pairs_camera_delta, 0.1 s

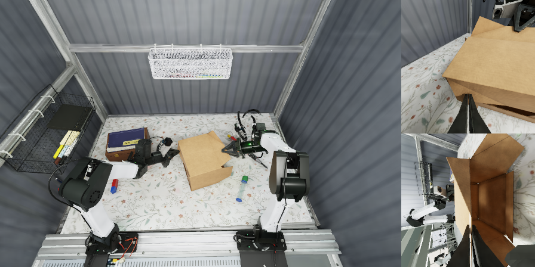R 112 83 865, -91 18 37, 40 47 78, 3. L -120 94 920, 78 -16 60, 53 67 -52, 0. Camera 877, 0 -64 -77

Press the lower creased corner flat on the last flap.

R: position x=-14 y=+8 z=-8 rotation rx=-1.6 ry=-2.4 rz=-1.0 grip=-3 | L: position x=+29 y=+4 z=-14 rotation rx=+1.7 ry=+4.5 rz=+2.0
